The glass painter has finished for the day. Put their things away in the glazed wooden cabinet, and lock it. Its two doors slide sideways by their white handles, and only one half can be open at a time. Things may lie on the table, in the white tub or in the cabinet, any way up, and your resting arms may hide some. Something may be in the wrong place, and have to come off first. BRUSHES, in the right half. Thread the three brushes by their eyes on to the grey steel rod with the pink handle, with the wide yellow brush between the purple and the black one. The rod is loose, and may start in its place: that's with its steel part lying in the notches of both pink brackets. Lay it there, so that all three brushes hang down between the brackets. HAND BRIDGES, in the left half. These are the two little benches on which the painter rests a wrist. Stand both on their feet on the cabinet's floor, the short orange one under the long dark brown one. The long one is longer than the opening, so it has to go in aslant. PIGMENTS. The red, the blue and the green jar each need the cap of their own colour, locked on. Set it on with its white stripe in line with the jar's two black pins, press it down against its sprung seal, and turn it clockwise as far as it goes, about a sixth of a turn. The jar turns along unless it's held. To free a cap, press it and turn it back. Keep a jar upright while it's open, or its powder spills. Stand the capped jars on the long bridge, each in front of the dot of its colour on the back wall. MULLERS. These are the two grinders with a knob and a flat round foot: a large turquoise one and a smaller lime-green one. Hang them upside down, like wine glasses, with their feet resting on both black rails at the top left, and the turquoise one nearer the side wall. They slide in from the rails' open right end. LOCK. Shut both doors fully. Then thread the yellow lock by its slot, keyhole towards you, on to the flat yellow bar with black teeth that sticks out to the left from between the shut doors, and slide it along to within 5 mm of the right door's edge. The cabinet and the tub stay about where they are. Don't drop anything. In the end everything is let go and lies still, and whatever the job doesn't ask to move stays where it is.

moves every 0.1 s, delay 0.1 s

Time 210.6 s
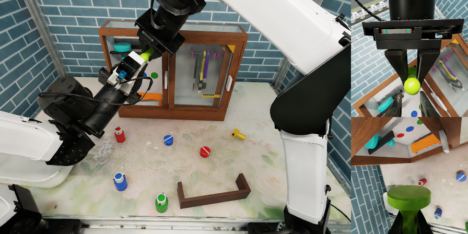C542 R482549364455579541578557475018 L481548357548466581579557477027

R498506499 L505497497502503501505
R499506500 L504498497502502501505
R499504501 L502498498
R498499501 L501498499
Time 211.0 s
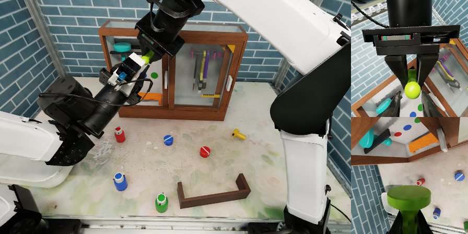C542 R483551364457581540579555475018 L481548357550466580578558476031

R498498501 L500498499
R499498501 L500498500
R499498500 L499500498501500499506
L497501496500500499506
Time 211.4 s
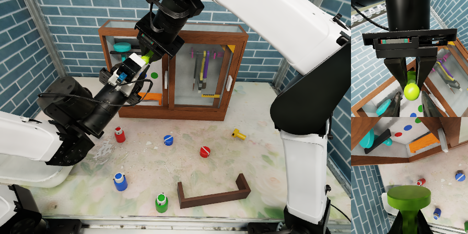C542 R482550364456580540579556475018 L482548356551465579578558476033

L493505491
L490507487499499500500
L479505484500496499500
L471502484501493498500
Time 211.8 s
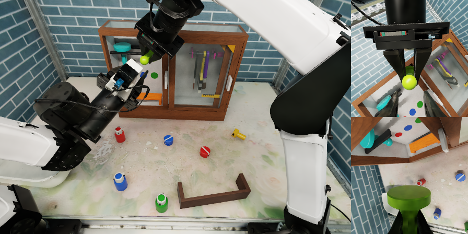C542 R482550365456580540579556475018 L479550354551466579577559476037

L462502486501490498500
L456503490501487499500
L462503495500488499500
R500499500502500501490 L460506501498486500500
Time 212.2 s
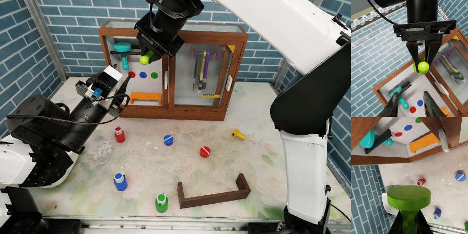C542 R482550364456580540579556475018 L469550349544462582580557483037

R500500501503500500490 L459509505496485501500
R501500501503500500490 L461510506496485502500
R502495501508498500490 L463510506496486502500
R503493502513497500490 L466513507495486502500
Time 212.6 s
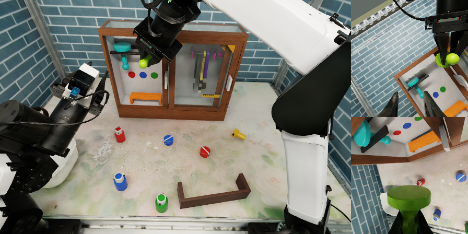C542 R481553365457581540580555475018 L456548349531460586583556496037

R503493502519496499490 L470514507494488502500
R501490505525495499490 L477512506495490502500
R499489509529494499490 L487512505495494502500
R497488512532494498490 L494512505495497502500
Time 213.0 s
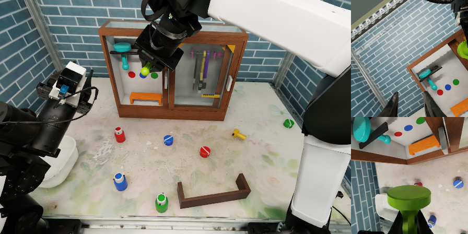C542 R482556362457577547583555486018 L447549350522460589583556505037

R497487515533496498490 L496511504495498501500
R497486515534497498490 L497508503496498501500
R497485515535498497490 L498507502497499501500
R498483515535499497490 L498507502497499501500
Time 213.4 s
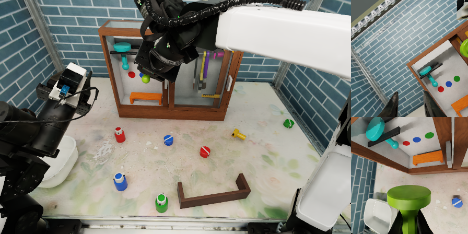C542 R482560363457565562586551506018 L446550350521462590582557505037

R498481516535501497490 L498506502497499500500
R500480515535503497490 L499504501
R501480515535505497490 L499502501
R502480514535506497490
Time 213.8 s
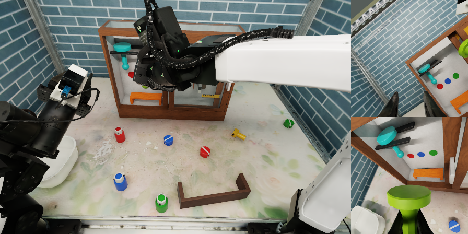C542 R480563365459549577589540522018 L446552351521464591581558504037

R503479514534508497490
R503478513534510497490
R503480514532513496490
R502487514530515495490
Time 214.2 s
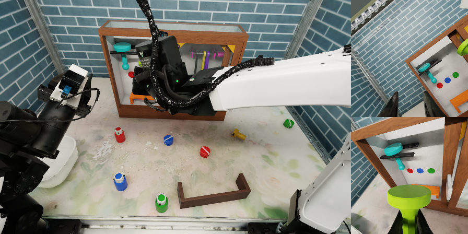C542 R480562367464527589592526529018 L446552351520465591581558504037

R503496515527517493490
R505500514526519493490
R507499516524521494490
R508498516522522494490
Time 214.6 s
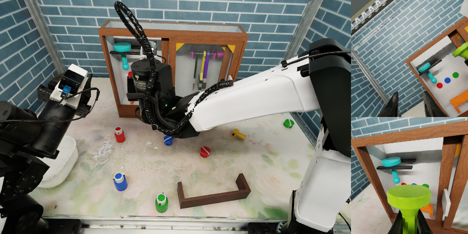C542 R478564371477506597597511522018 L445552351520465592582558504037

R509497519518523495490
R508491521516522497490
R507485518513518500490
R509487516509514501490
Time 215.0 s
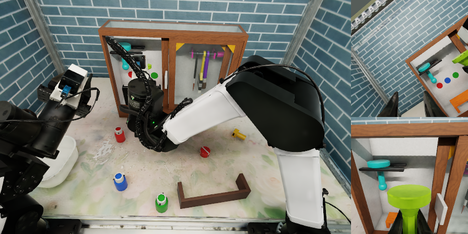C542 R478568376496490599600500504018 L445552351520465592582558504037

R509492514506512500490
R507497515505510500490
R505502515503509498490
R504505512502507498490
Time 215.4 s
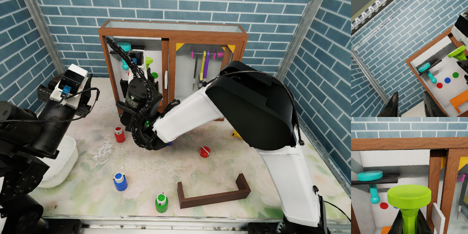C542 R479565379507483598600501493018 L445552351520465592582558504037

R503504511501505497490
R503503512501505498490
R502504514501505498490
R501505512500504498490
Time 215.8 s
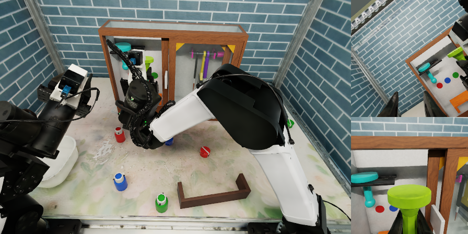C542 R480565381512482598599501488018 L445552351520465592582558504037

R501506509500502497490
R500506506499501497490
R500505506
R500505506
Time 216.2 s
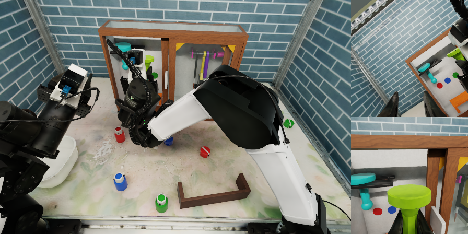C542 R480565382514481597599501486018 L445552351520465591582558504037

R500505506
R499505506
R498505504
R497504502
R497502500
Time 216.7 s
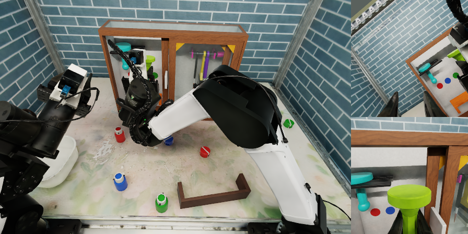C542 R481566384515482597599500485018 L445552351520465591582558504037

R498500500
hold
hold
hold
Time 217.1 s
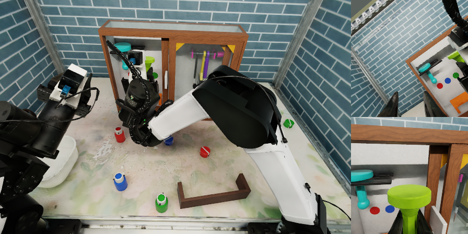C542 R480566384514482597599498485018 L445552351520465591582558504037

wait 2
R497498502502498500490
R496498505502498500490
R497498512503498500490
R499499518504499500490
R501500525504499500490
